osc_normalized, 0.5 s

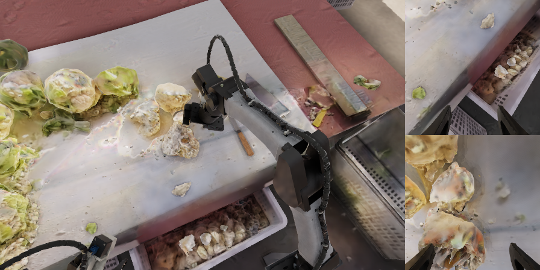R 504 -117 88, 26 28 -93, -38 -85 -36, 88. L 231 223 128, 41 -49 -77, -77 -64 0, 57. Camera 160 26 746, 41 -19 -89, -41 -91 1

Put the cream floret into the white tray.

[0.095, 0.026, -0.033, 0.022, 0.024, -0.104, -0.89, 0.000, 0.000, 0.000, 0.000, 0.000, 0.000, -0.23]
